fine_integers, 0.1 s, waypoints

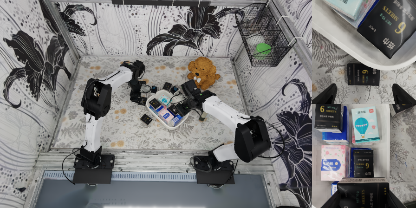R 269 -140 112, 32 27 -91, 69 -73 3, 56. L 363 78 66, -5 -26 -96, -99 17 0, 81. Camera -191 -4 940, 50 0 -86, 1 -100 1
26949,-13952,11243,-27298,-10961,-6164,5640,36333,7830,6592,18867,-22298,2518,8140

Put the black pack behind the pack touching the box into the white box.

26862,-13863,10053,-27345,-10971,-6077,4550,36386,7739,5195,18825,-22326,2514,8270
